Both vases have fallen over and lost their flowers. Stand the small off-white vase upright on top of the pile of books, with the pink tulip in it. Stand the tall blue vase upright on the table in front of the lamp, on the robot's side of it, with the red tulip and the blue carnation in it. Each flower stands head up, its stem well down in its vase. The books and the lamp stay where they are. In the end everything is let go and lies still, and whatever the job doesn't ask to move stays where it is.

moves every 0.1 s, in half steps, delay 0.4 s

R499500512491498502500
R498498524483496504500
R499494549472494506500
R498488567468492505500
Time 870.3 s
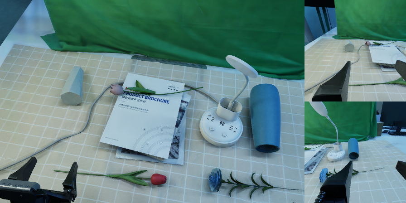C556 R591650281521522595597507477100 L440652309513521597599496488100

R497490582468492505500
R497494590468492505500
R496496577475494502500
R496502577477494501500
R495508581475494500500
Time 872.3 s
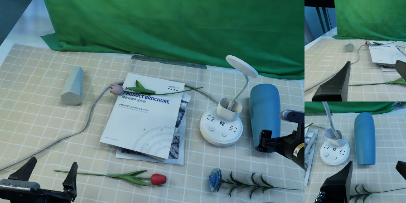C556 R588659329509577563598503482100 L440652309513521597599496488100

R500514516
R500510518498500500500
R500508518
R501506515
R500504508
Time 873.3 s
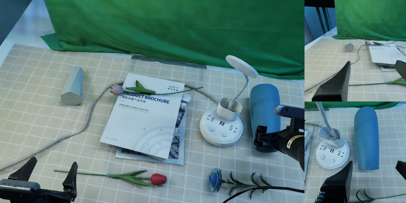C556 R588665334510581558598502481100 L440652309513521597599496488100

R501498506
R499498504
hold
hold
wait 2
R501520515498498500500
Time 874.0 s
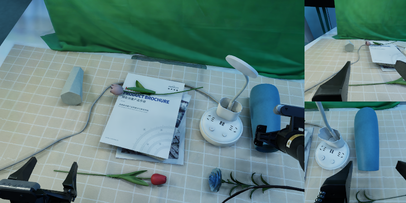C556 R588665335510580559598502482100 L440652309513521597599496488100

R502540527496498501500
R505552538
R505552538
R505538532
R508530527
R509526523
R509522521
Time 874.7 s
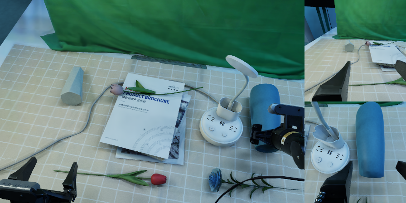C556 R587671339509582557599501483100 L440652309513521597599496488100

R510520517
R510512511
R510510509
R510510511
R510510511
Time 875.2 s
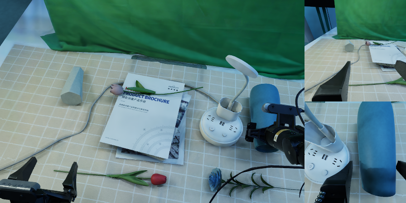C556 R587678344508582557599501484100 L440652309513521597599496488100

R510512511
R508510508
R509504506500502500460
R508500502500502500460
R506498501500500500460
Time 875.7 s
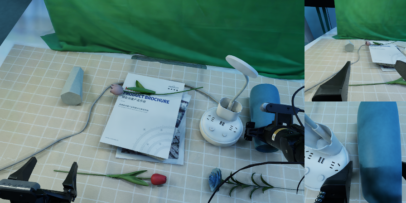C556 R588681346508582557599501484100 L440652309513521597599496488100

R504498501500502500460
R504498501500502500460
R504498501500502502460
R504498501
R504498501
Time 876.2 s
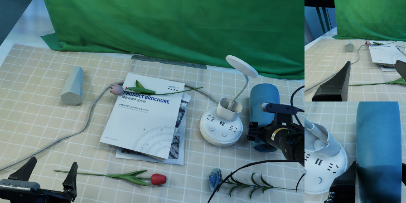C556 R589682347508582557599501484083 L440652309513521597599496488100

hold
hold
hold
R500478498503504503490
R499454498505508505490
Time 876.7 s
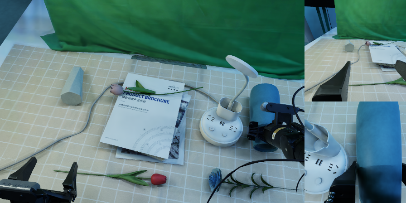C556 R589682347508582557599502483083 L440652309513521597599496488100

R492440490503518513490
R485426486503526521490
R474422488503532530490
R465418494506532534490
R460418497506532536490
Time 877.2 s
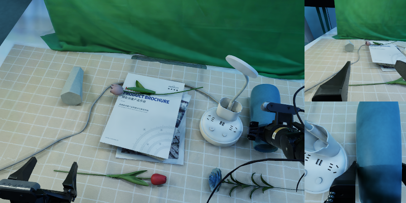C556 R589682346508583555598502481083 L440652309513521597599496488100

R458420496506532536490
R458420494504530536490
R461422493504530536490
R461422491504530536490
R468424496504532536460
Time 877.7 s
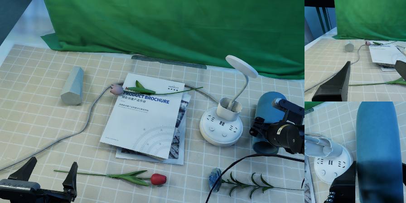C556 R586675340504589546588519457083 L440652309513521597599496488100

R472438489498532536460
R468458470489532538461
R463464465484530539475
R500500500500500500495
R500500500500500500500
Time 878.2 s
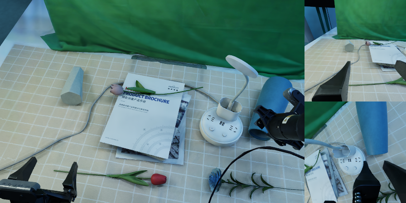C556 R579662339493588547570538440032 L440652309513521597599496488100

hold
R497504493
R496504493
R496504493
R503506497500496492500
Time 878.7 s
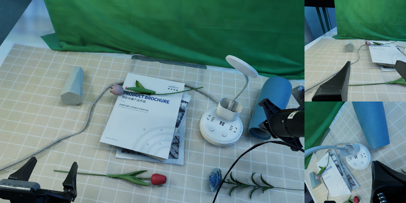C556 R576657338487588546558544431000 L440652309513521597599496488100

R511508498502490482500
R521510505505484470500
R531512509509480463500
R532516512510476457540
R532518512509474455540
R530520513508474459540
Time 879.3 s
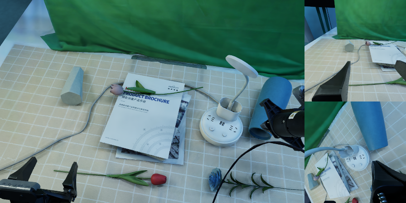C556 R578657338490588546560542432000 L440652309513521597599496488100

R526520512504476464540
R515518508502482476540
R507522506499488485538
R501526504498492491522
R499528506497492493508
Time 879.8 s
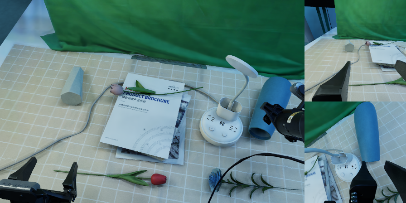C556 R585658341506585552577530443045 L440652309513521597599496488100

R499528506497494493500
R499526506497494493500
R499526504499494496500
R497522503499496498500
R496516501
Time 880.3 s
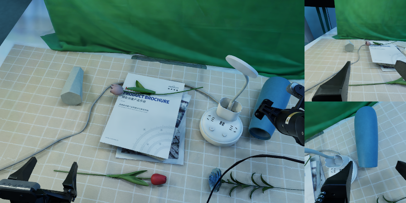C556 R588661344511584554583522449099 L440652309513521597599496488100

R495514497
R495510497
R495508497
R495510497
R495508497
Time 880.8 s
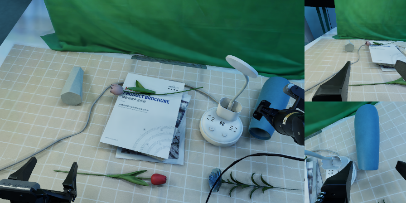C556 R589664345511584554584521450099 L440652309513521597599496488100

R497508497
R499504498
hold
hold
hold
hold
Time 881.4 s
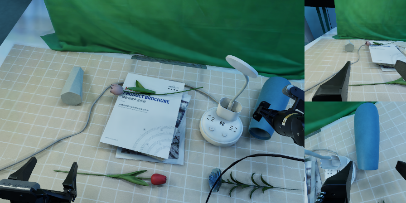C556 R589665345511584553585520451099 L440652309513521597599496488100

hold
R503518515
R505536532500498498500
R506550543
R509546547
R507530539
R506520534
R509516531
R510514527
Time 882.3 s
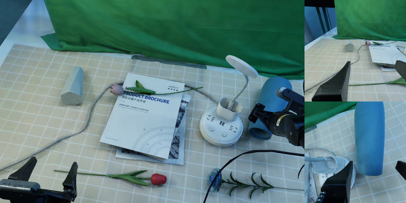C556 R589672348511585552586518452099 L440652309513521597599496488100

R511512523
R510504519
R510500517
R510500517506504501500
R510504519
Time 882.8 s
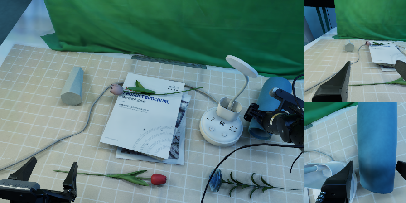C556 R589679353511585552587518453099 L440652309513521597599496488100

R510504519
R510502517
R509496513504502501460
R510492511504502501460
R510490511504504501460
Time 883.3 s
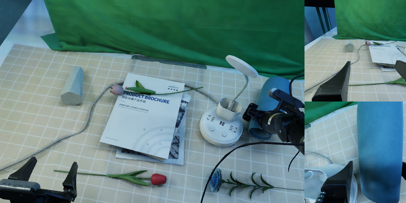C556 R589682355511584553587518453099 L440652309513521597599496488100

R508490510504502501460
R508490510503502503460
R508490510503502503460
R506490510
R506492508
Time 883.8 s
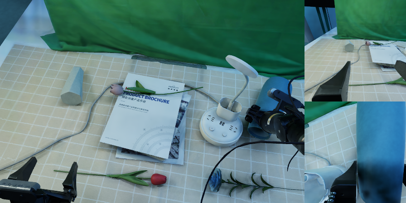C556 R589683356511584553586518453081 L440652309513521597599496488100

R505492505
R503492503
R501494502
R501494502
R501494502
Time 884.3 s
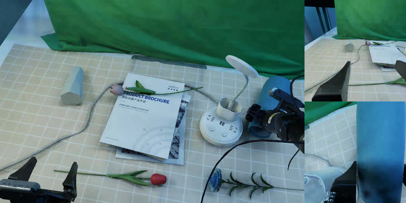C556 R590683356510584553586519453081 L440652309513521597599496488100

R501494502
R501494502
R501494502
R500496502
hold
R500496500
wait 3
R501474496502504500490
R502452492503508503490
R501438480503516515490
R499430471503522523490
R489436467500526533490
R480446464498528536490
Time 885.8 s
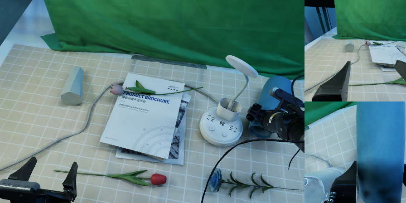C556 R590683356511585552585519452081 L440652309513521597599496488100

R467454465497526540490
R458460467496526542490
R452460468496524544490
R446462469496524544490
R442462466494524544490
